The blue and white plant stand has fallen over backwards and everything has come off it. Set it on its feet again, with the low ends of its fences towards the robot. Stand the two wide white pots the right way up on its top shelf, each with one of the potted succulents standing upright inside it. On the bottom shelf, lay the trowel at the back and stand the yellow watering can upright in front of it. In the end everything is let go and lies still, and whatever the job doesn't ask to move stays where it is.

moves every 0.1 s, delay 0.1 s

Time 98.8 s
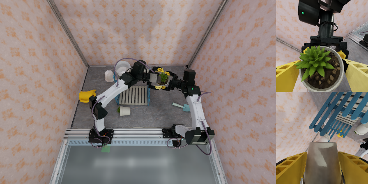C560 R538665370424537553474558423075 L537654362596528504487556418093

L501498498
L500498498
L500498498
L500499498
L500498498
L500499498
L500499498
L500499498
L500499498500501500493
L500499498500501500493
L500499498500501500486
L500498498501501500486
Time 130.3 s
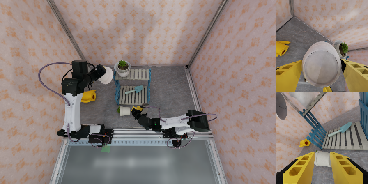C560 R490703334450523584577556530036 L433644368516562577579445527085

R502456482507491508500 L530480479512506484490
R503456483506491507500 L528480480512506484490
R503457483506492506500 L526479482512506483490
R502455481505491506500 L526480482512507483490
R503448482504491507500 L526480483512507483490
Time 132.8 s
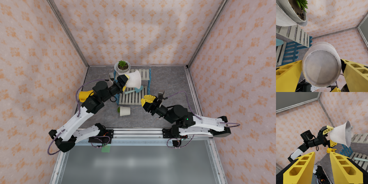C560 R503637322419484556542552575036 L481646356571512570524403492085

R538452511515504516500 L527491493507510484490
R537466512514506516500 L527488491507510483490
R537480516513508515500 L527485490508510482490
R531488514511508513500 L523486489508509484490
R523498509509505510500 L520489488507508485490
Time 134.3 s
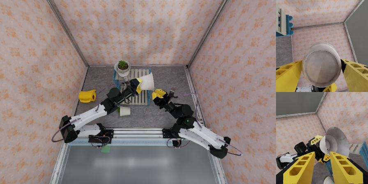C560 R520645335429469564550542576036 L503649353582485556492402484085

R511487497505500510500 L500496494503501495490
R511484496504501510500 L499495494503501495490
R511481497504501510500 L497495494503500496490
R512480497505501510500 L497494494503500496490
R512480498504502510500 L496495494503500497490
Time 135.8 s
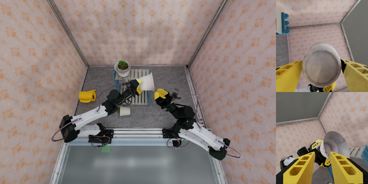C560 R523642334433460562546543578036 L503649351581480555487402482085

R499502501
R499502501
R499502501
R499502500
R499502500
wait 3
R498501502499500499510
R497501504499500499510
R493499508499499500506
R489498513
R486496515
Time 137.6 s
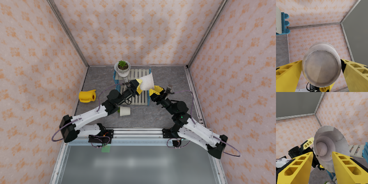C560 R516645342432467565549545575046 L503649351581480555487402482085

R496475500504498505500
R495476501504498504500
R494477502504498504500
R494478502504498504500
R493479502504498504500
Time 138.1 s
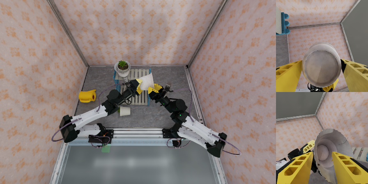C560 R514643344432465565548545575046 L503648351581479555487402482085

R495480500503498503500
R496482499503497503500
R497484497503497503500 L502501500
R498485497503497503500 L501502500
R498485496503497503500 L501501500
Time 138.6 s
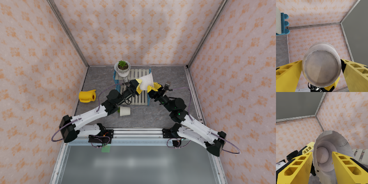C560 R513641345433465565548545575046 L502648351581479555487402482085

R498485496503497502500
R498486496503497502500
R499489497502498502500
R500495499
hold
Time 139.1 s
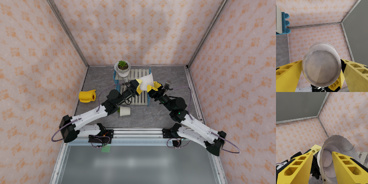C560 R513638344431461562545544578046 L503649351581480555488402483085

hold
hold
R501501501500501500460
R501501501500501500460
R499501499500500499475 L501502502
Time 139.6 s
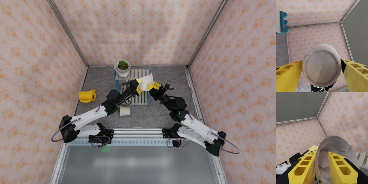C560 R513637344431461561546541578019 L503649351581480555487402484085

R502500502495501504489 L501498500504499500490
R502500502495501504490 L501498500504499500490
R502500502495500504490 L501498500504499500490
R502501503495500504490 L501498500504499500490
R502501502495500504490 L501498500504499500490
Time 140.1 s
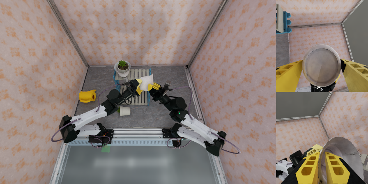C560 R512638344430461560547539579011 L503649351581481555487402485084

R502501502495500503490 L501498500504499500490
R502501502496500503490 L500498500503499500490
R501501502496499503490 L500498499503500500490
R500501502496499503490 L500497499503500500490
R500501501496499503490 L500497499503500500490
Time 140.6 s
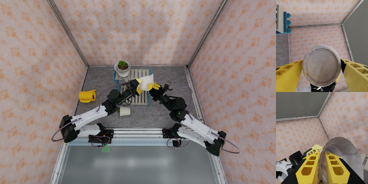C560 R512638344431462561548540578011 L503649352581481556487402485084

R501500501497499503490 L499498499503500500490
R501500500497499502490 L499497498503500500490
R500500500498498502490 L499497498503500500490
L499498498
L500498498
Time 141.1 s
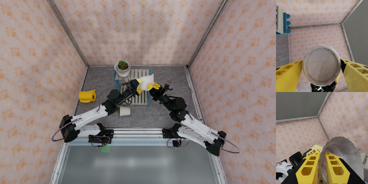C560 R513638344432462562547542578011 L503649352581481556488402484084

L500498498
L500499498
L500499498
hold
hold
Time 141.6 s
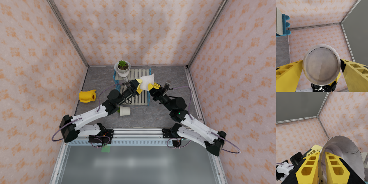C560 R513638344431462562546544578011 L503649352580480556488402481084

hold
L500499498499501499514
L500500498499501499510
R498500498503500497491 L501501499497502499507
R495503497507502491491 L500507503492502499500
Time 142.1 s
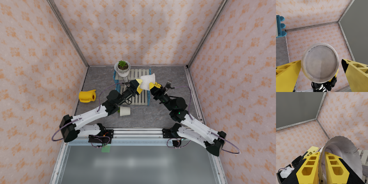C560 R514637345434460564540553575010 L503647350580476554488404475092

R494505497509503489491 L500509504491501500500
R495505497509503488491 L500509504491501500500
R495505497509503489491 L497509502491501500500
R495505497509503489491 L494510499492501500500
R496505499508503490491 L486511493494500501500
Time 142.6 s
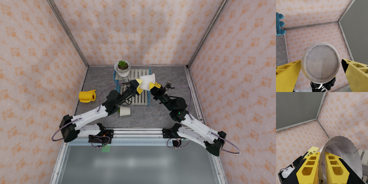C560 R514637345434460563540553575010 L503647350581476554486404478092

R497504500507503491491 L479512488495499501500
R500502501506504493491 L472514488495498502500
R501500501505504496491 L471516490495497503500
R500498504504504495491 L468524497491494505500
R497496506503503495491 L465533505488490507500
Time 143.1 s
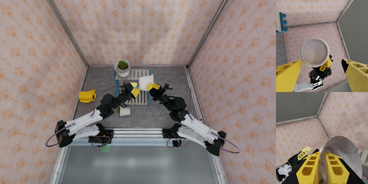C560 R512638344431463562544546577010 L495647344581474552483404478092

R494492510502502492491 L463542513483486509500
R491489513502502489491 L462547518481483510500
R492488511502501489491 L467545520481484510500
R491492512502501487491 L465547522480482510500
R491494513502501486491 L462548523479480511500
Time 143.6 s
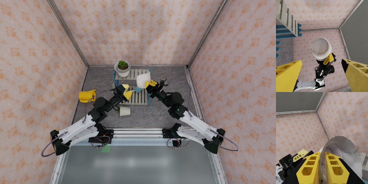C560 R507638349427472563552538577010 L482653344576482562488402487092

R493494512502501488491 L465546520481481510500
R492496514501500486491 L461546520481480510500
R491497515501500485491 L458548519480479510500
R493495513501500487491 L461545518482480509500
R493497513501500486491 L459545515482479509500
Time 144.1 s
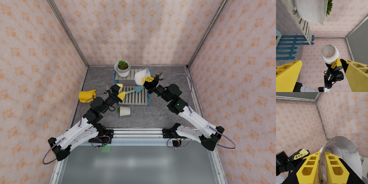C560 R503636354423486563558527577010 L470661349565497576496400500092

R493499515501500485491 L457546514481478510500
R494498514501501487491 L460542513483480509500
R495500516501501486491 L457541512482479510500
R495501517500500484491 L454540511482478510500
R497499515501500487491 L459534508484480509500
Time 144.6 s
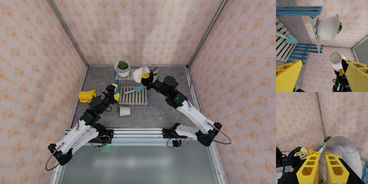C560 R499637360422500562562516577010 L458671353550514586501401515092

R497500516501500486491 L456531506484479509500
R497504516501500484491 L453529505484478509500
R498501515501501488491 L458522505487481507500
R498503516501501486491 L457524504486480508500
R499505517500501484491 L456527503484480509500
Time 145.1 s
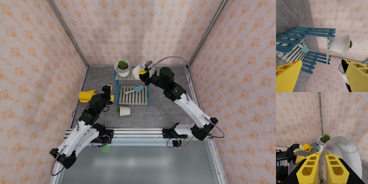C560 R497637366423515562563504578010 L446680356532530590505405530092

R500502516501501488491 L462522501487482508500
R501505517501501486491 L460527502484482509500
R502509518500501484491 L458532502482481510500
R502504516500501487491 L462527501484483509500
R503507517500501486491 L462529499483483509500
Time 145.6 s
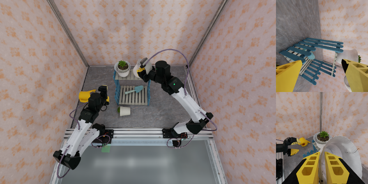C560 R495638371426529561561492579010 L435688358514545588505410544092

R504511517500501484491 L459529497482483509500
R503508516501502487491 L462523497485484509500
R504512517500502486491 L460525495483484510500
R505514517500502484491 L458526492482484511500
R505509517501503487491 L460521492484485510500
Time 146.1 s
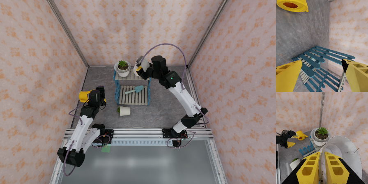C560 R494641375430541558556482581010 L425697360499559581501419559092

R506513518501503486491 L457523490482486511500
R507517518500503484491 L455523488481486512500
R506514518500503486491 L459519488482487511500
R505518518500503486491 L459519485481488511500
R506523517499503485491 L455521482480487511500
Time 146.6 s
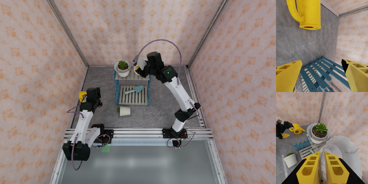C560 R492645380436552557550472582010 L412705360484571569496430571092

R505520516499503486491 L457518481481488511500
R504519516499503487491 L459517480481489510500
R504519513499502488491 L463514480482490510500
R504519512499502489491 L464512479482490509500
R504517511499503491491 L468511479483491509500
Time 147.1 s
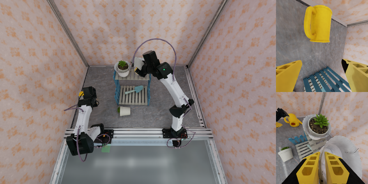C560 R492651383443562555544467583010 L400711359472579555491441580092

R503514511499503492491 L473509480485493508500
R503512510500503494491 L476507480486494507500
R502510509500503495491 L478506480486494507500
R503510507500503495491 L480506480486494506500
R502511508499503495491 L481506480487494506500
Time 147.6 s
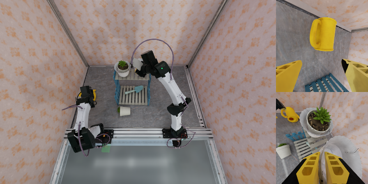C560 R492655384447566553541465584010 L393713357467582548488446584092

R501510508500503496491 L481506479487494506500
R500509508500503496491 L482506479487494506500
R501508507500503496491 L484506480487495505500
R500508507500503497491 L487505481488495505500
R500507506500503498491 L489503482489496505500
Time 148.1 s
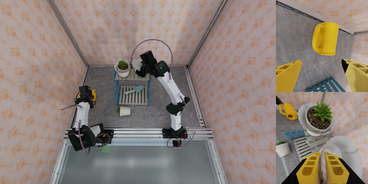C560 R492657385449568553539464585010 L390715356465583544487449585092

R500505505500503498491 L490502483489496505500
R500505505500503498491 L490502483489496505500
R500505506500503498491 L490502483490496504500
R500504505 L492503484491496504500
R500502504 L494504486492497503500
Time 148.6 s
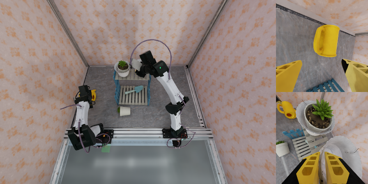C560 R492658386451569553539463584010 L389714355463584540486452587092

L497503490494498502500
L499502494497499501500
L500501497
hold
hold
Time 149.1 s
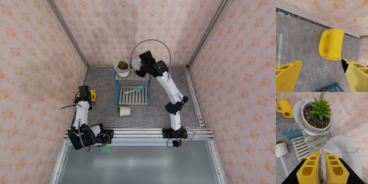C560 R493658387452569554540462583010 L387715352460585534486457589092

hold
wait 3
R500500499 L500502501500501499460
R501501499 L499504502500501499460
R502504499500501499491 L497509504500501499470
R503506500501501498491 L495514506500501499491
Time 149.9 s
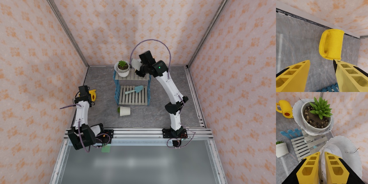C560 R493659387453570554540463584010 L387715351459585534486458589052

R503504500502502498491 L494519509500501499495
R503496500504502500491 L493523511
R505495498504501501491 L493522513
R505496498503501501491 L494520513502502499500
R505496497503501501491 L496515512503502498500
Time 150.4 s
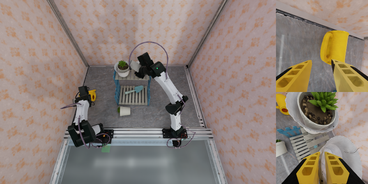C560 R492663387456572554540462584010 L384720352459586531485460590045

R505498498 L497514511503502498500
R505498497 L498513511503502498500
R505499497 L498515510502502498500
R505500497 L499515509502502498500
R505501497 L498515509502502498500
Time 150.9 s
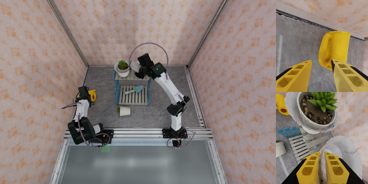C560 R492664388456571555541461583010 L382724354458585532486459590045

R505502497 L498515509502502498500
R505502497 L499513508502502498500
R505502497 L501510507502502497500
R505502497 L502508506502501497500
R505502497 L502508505502501497500
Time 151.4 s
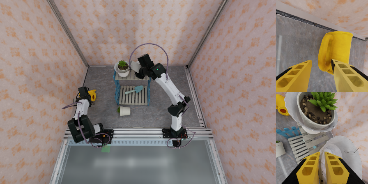C560 R492664388455570556541460582010 L381726355458585532486459590045

R505502496 L502508505502501498500
R505502497 L502507505502501498500
R505502497 L502507504
R504502497 L502504503
R504502497 L501502502
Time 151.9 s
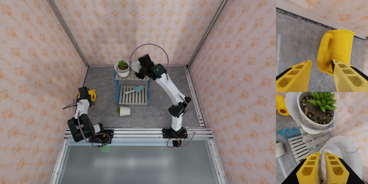C560 R492664387455569557541460582010 L382727356460585534486458590045

R504502497
R504502497
R503502497
R501502497
R501502498
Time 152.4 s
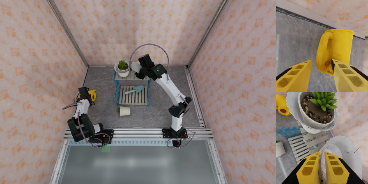C560 R493664387455569556541460582010 L382728357460585535487457589045

R501502498
R501502499
R501502499
R501502499
hold
R500501500499500500540 L500500499499500500460
R500501500499500500540 L500500499499500500460
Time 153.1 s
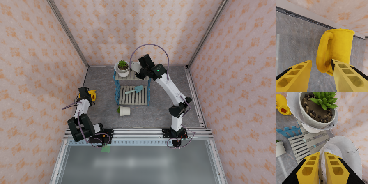C560 R493664386456570556541460582015 L382728357460585535487457589035

R499499502500500501540 L500500499499500500477
R495493506503500503540 L500500499499500500482
R494492507504500504539 L500500499499500500482
R494492507504500504520 L500500499500500500482
R494492507504500504500
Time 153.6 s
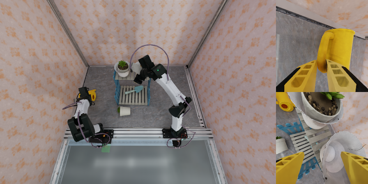C560 R495666385458573553540462584091 L382728357460585535487457590020

R495493506504500503500
R496495505503500502500
R498497503
R499499501
hold
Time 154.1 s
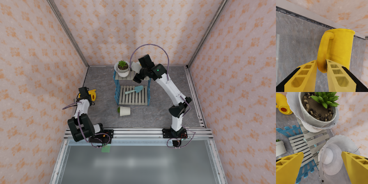C560 R493664386456570556541460582093 L382728357460585534487457590020

hold
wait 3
R502497497 L500492499
R504493495 L500483499
R508487491 L504469497498502502490
R512481486 L508455495497504504490
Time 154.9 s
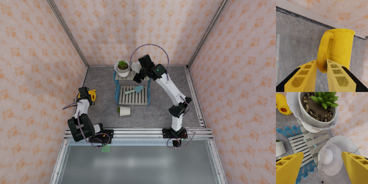C560 R493664386456570556541460582093 L382727356461586533486459590020

R514478483 L510448495497506506490
R520477480499501500500 L515449489495509511490
R526476478498502500500 L519454482492512515490
R526479480498502500500 L516465480491510514490
R535475480498506502500 L513467476490511517490
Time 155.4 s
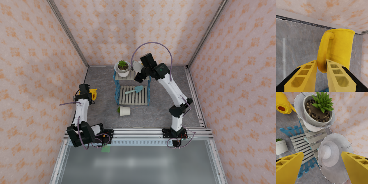C560 R496659384456570556541460582093 L388714353459585533497463593020

R543475480498508504500 L512466473490512520490
R550478480497511505500 L512466471490515522490
R554483480496513505500 L510464470492515523490
R538493483495509503500 L501470478494510519490
R535501485494509503500 L499471480494510520490
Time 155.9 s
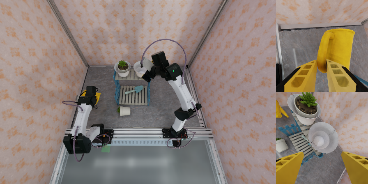C560 R513650380460567563554462575093 L396706344450580532521476595020

R536508486492511504500 L498470480494512521490
R529508487493509503500 L498472485497510518490
R532502487495510505500 L497471486497511519490
R534502485496511506500 L496472486496512521490
R527503486497509505500 L496476490497510518490
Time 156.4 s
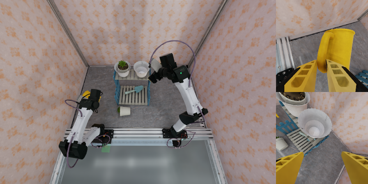C560 R525653378467570563565469569093 L398701339441573535538487592020

R530502488498511506500 L496478491498511519490
R531502488499512507500 L495480492497512521490
R524501491499509506500 L496483494498510518490
R527502490500511507500 L496483494496511519490
R527504489501512508500 L496481495496513521490
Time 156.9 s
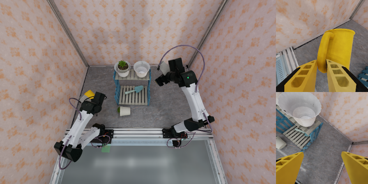C560 R539657374475572564577475559093 L401697337437565542554498584020

R533512485500515508500 L498473498494516524490
R537510485501517509500 L498466500494518526490
R534510486503517509500 L499459503494517527490
R533512487503517509500 L501451506495518526490
R530514487503517509500 L504446509496518525490
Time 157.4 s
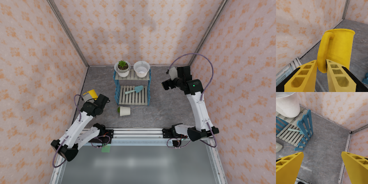C560 R554665368484572567589482541093 L403691337434554552569517570020

R529515488503517509500 L505446509495518526490
R528516488504517509500 L507448510493518527490
R527517488505517509500 L508448510492518527490
R525518488505517508500 L509448510491517527490
R524519488506517508500 L510448510492517527490
